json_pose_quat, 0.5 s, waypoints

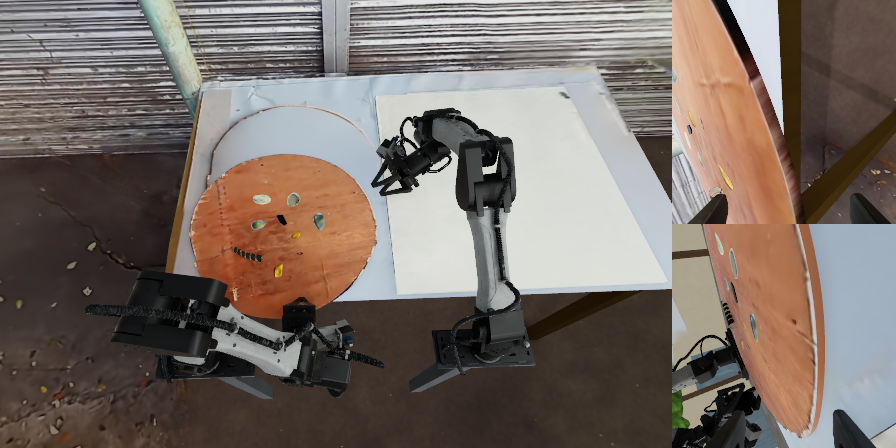R 401 -108 47, -31 82 -48, 8 -49 -87, 50. L 83 95 14, 73 -2 -68, -68 3 -73, 71. Camera -151 24 860, 48 -1 -88, -4 -100 0
{"right": {"position": [0.401, -0.108, 0.047], "rotation": [0.495, -0.854, -0.112, 0.117], "gripper": 0.050}, "left": {"position": [0.083, 0.095, 0.014], "rotation": [0.281, -0.635, 0.662, -0.284], "gripper": 0.071}}

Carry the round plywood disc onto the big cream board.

{"right": {"position": [0.407, -0.112, 0.059], "rotation": [0.492, -0.856, -0.131, 0.082]}, "left": {"position": [0.084, 0.118, 0.010], "rotation": [0.292, -0.568, 0.686, -0.348], "gripper": 0.056}}
